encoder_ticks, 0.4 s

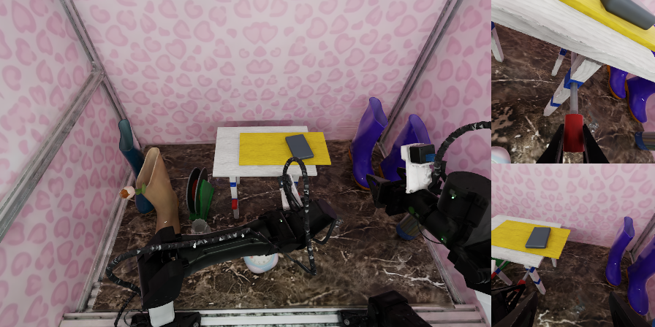R joints 15 44 79 -53 3 0, 229 -256 416, 92 19 -34, 21 -98 0, 73. L joints -68 103 85 -26 -46 -63, 282 -90 233, 84 -21 -50, 2 -91 41, 19. Camera -119 55 892, 64 1 -77, -1 -100 -2
2218,2553,2944,1442,2083,2051,73,1270,3221,3016,1750,1529,1330,19

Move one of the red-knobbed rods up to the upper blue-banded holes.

2218,2553,2944,1442,2083,2051,74,1275,3211,3005,1765,1554,1352,6
